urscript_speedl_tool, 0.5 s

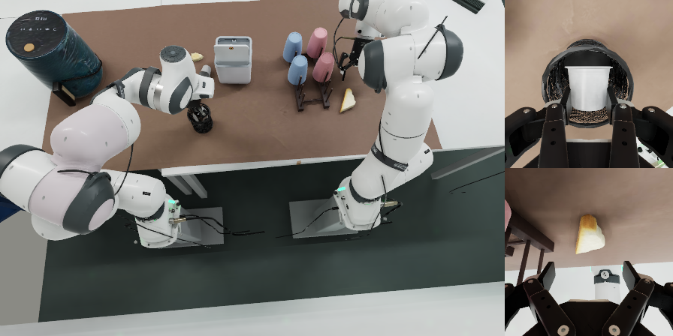R 397 1020 666, -11 71 -70, 99 0 -15, 87. L -216 1002 514, 0 100 -2, 69 -2 -72, 38. Camera 1098, -1 96 29, 100 1 0

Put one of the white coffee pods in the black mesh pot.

speedl(in_tool([0.000, 0.000, 0.000, 0.00, 0.00, 0.00]), a=5) # right
rq_move(0) # right
speedl(in_tool([0.000, 0.001, 0.005, 0.00, 0.00, 0.00]), a=5) # left
rq_move(254) # left
